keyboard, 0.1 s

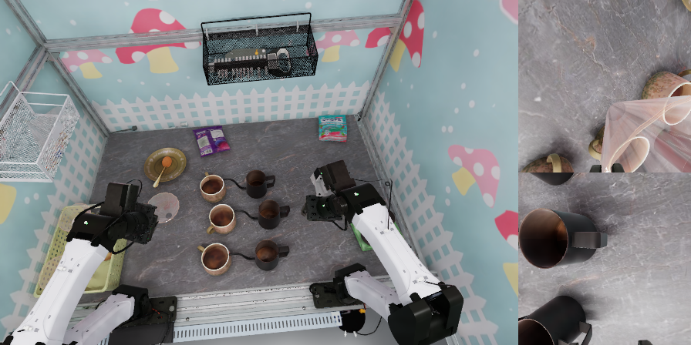R 136 759 356, -34 90 28, 94 33 10, 36. L -320 755 331, 11 88 46, 25 -48 84, 7. Camera 933, -2 84 55, 100 2 0

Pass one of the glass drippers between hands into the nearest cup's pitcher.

R> a8 r2 w2 k1 e1 j1 L> d7 w3 e2 x7
